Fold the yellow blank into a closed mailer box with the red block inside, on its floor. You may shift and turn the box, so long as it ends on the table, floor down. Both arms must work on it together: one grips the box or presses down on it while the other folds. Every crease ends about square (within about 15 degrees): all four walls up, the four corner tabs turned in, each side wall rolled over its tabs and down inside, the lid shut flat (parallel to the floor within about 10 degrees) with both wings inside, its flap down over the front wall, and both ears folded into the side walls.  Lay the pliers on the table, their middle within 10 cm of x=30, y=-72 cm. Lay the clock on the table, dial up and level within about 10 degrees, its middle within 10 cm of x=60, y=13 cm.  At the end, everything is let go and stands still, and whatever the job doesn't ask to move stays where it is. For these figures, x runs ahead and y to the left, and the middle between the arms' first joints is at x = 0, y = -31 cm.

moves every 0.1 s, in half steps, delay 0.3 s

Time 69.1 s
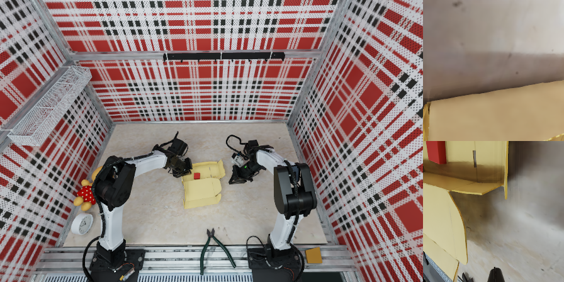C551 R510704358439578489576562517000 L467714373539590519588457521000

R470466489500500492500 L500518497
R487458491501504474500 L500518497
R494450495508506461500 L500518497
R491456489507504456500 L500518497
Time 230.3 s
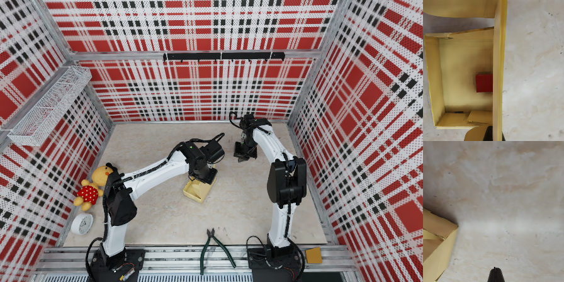C551 R523688377482598503598518492000 L489682347514597519588497452002

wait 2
R470498503502512507500 L507486504493506472498
R440494508504524514500 L513472506483512444498
R418490502505528518500 L495476517473514422498
R409486500507530519500 L486480531469512411498
R416492492502532515500 L484510534463514406498
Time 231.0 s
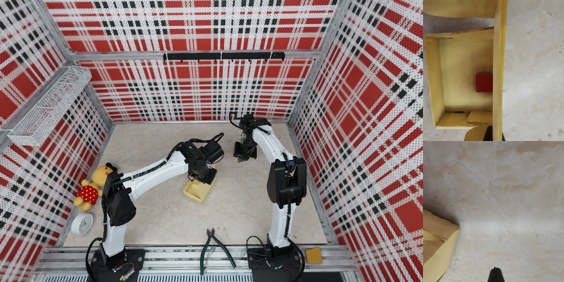C551 R519688377480598504597520487000 L487681347525596515586485452002

R421500486501536514500 L488534532458516403498
R432512480496534510500 L492542525457518400498
R443516474495532506500 L491538519459518399498
R455516473495528503500 L498544514460516403498
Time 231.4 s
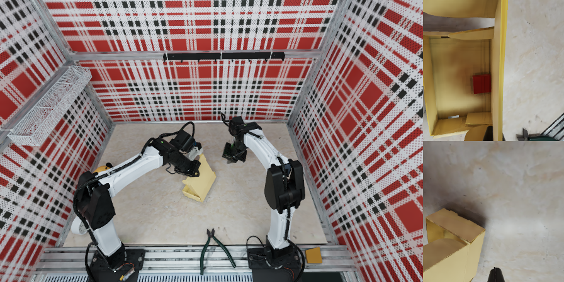C551 R507687375476597508594526477000 L477683352556583501576449461002

R464518471494526500500 L498550511461514409498
R474520475494522498500 L502544504469510424498
R482522481496518496500 L499538501474508439498
R487520488497514495500 L500528497481506459498
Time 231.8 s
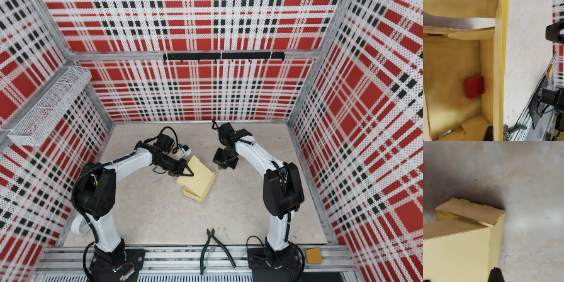C551 R499690368474597505590526465000 L471692356584552486548416476002

R489520488498510493500 L500526494483504471498
R494512495501508496500 L500520492486504480498
R499508501503506497500 L500518492488502484498
R503504508503504497500 L498516493488502487498
